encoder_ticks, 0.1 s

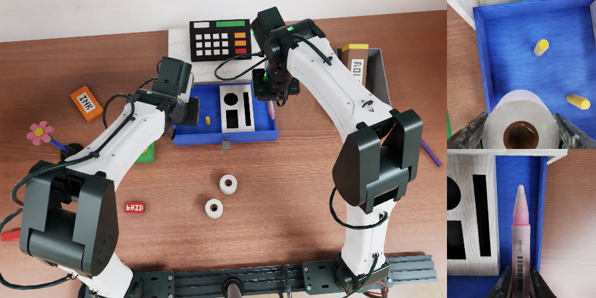R joints 18 124 111 -70 2 19, 429 -109 128, 12 0 -99, 0 -100 0, 12. L joints -20 108 73 -30 -4 -9, 420 113 93, 43 -8 -90, -17 -99 1, 43. Camera 72 30 786, 32 -2 -95, -7 -100 0
2249,3463,3310,1257,2066,2262,12,1820,3275,2881,1710,1998,1946,43

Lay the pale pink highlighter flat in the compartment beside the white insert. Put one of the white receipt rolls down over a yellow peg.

2249,3463,3310,1257,2066,2262,0,1819,3327,2885,1703,1999,1950,0
